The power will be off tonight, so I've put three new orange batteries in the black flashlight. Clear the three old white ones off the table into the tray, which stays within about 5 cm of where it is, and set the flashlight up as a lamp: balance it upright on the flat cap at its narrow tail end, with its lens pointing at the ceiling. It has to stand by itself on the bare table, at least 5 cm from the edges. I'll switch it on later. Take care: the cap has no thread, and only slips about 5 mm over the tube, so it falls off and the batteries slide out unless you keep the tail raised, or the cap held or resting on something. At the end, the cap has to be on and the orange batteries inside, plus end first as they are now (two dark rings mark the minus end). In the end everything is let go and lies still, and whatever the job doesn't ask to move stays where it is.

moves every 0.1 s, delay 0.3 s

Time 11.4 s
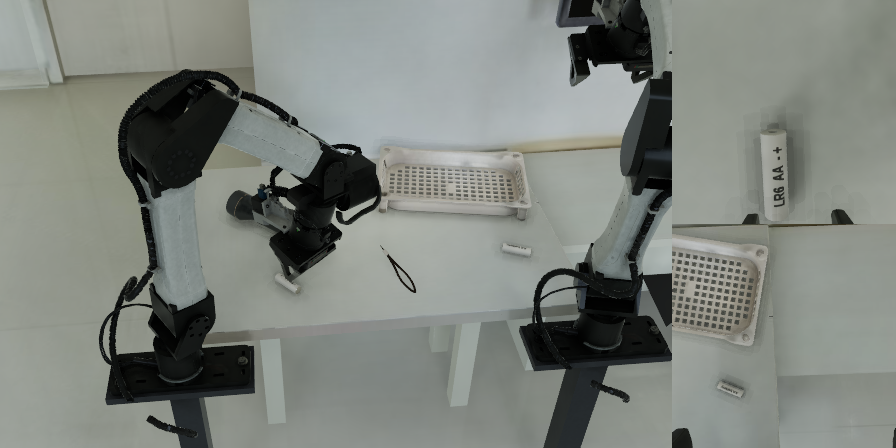C539 R603641516496589546600500509094 L482709479480596520568498574034

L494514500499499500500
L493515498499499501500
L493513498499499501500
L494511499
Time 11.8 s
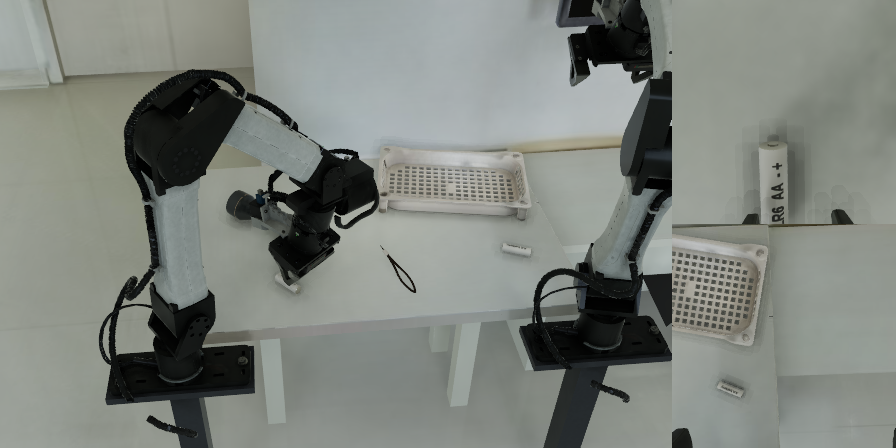C539 R603641516496589546600500509094 L482712480479596520566498575034

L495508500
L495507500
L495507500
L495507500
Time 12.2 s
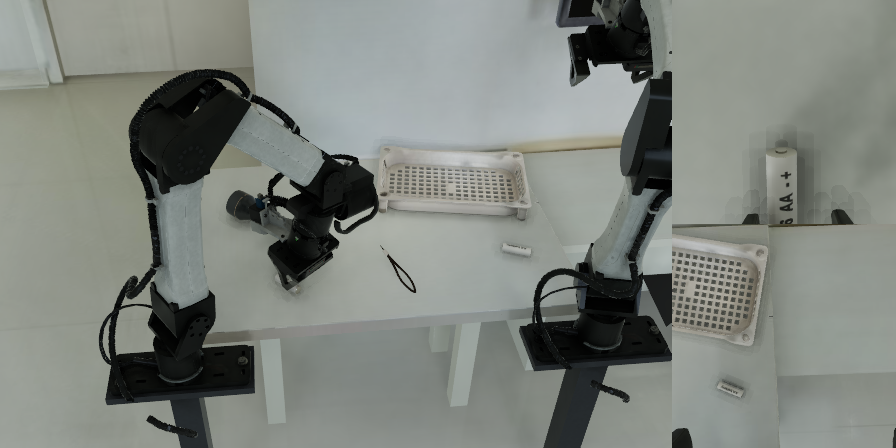C539 R603641516496589546600500509094 L481714479478596519566500575034

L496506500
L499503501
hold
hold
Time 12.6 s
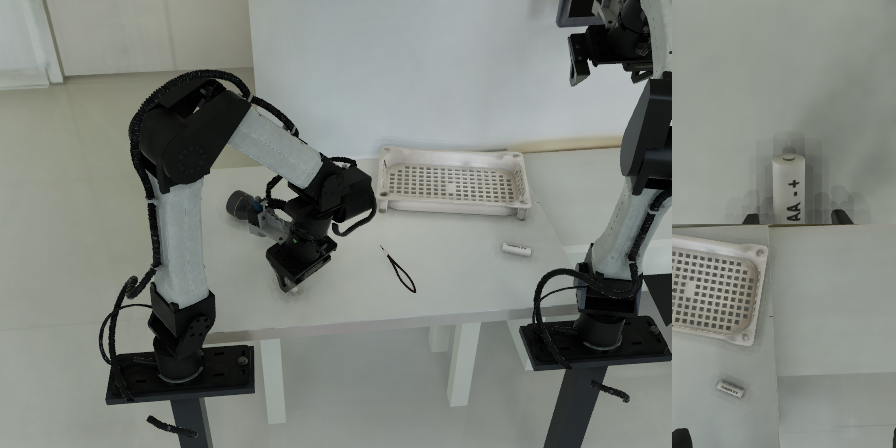C539 R603641516496589546600500509094 L480715479478596519566501575034

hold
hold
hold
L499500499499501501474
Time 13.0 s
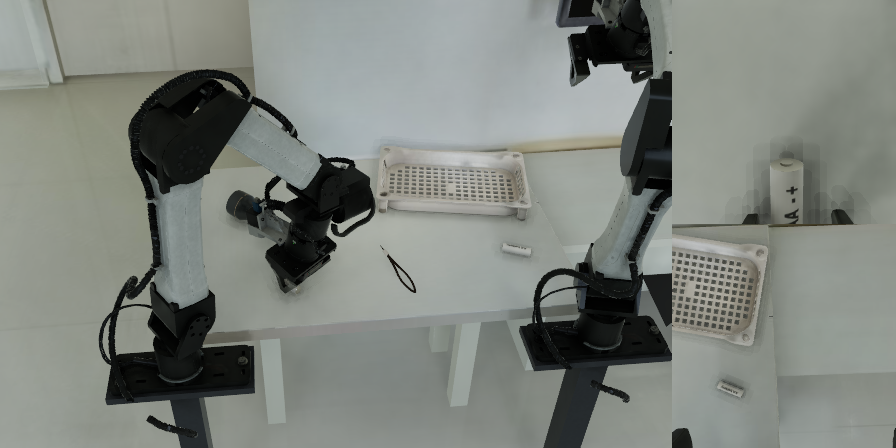C539 R603641516496589546600500509094 L480716479479596519565499576034

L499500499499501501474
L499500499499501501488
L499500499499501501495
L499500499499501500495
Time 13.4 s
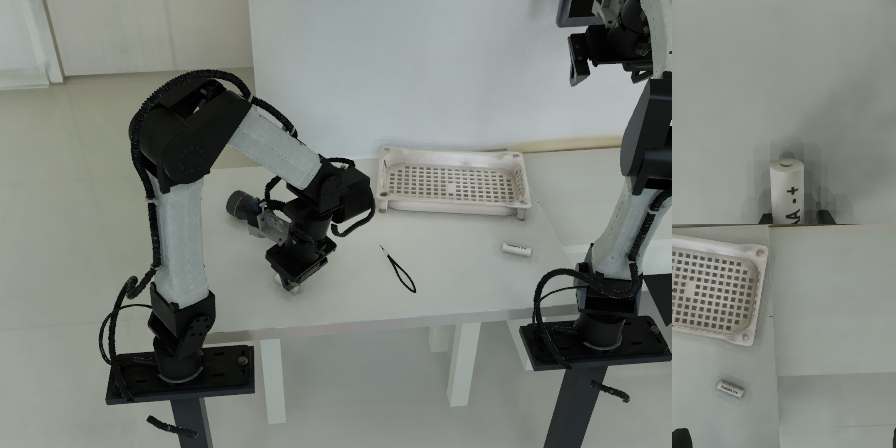C539 R603641516496589546600500509094 L480716479478596519565499576016

L499500499499500500495
hold
hold
L500487499500501500490
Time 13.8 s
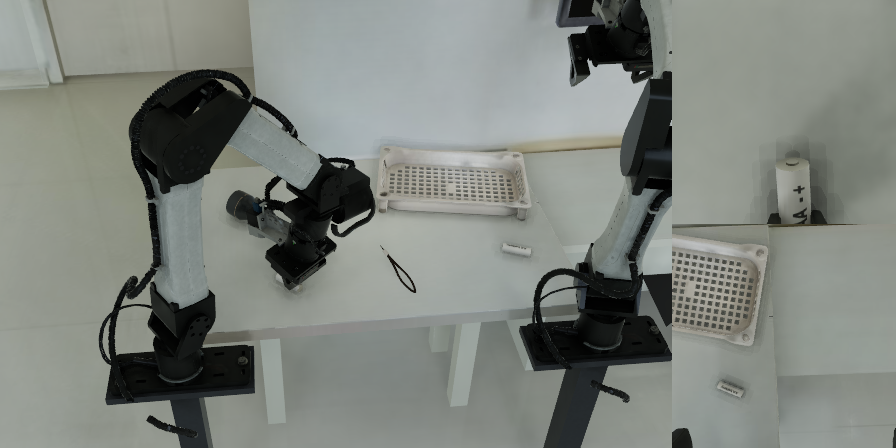C539 R603641516496589546600500509094 L480716479478596519565500576013

L500475499
L504455503500509500490
L510436510501516498490
L518438520502520498490
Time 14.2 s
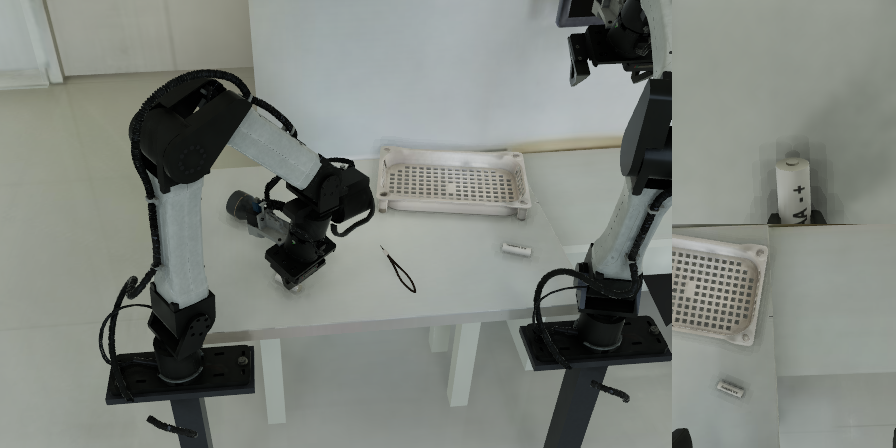C539 R603641516496589546600500509094 L479715479477596518566501575013

L520451524501520499490
L518467523499519502490
L520481526498519503490
L524489530499519502490
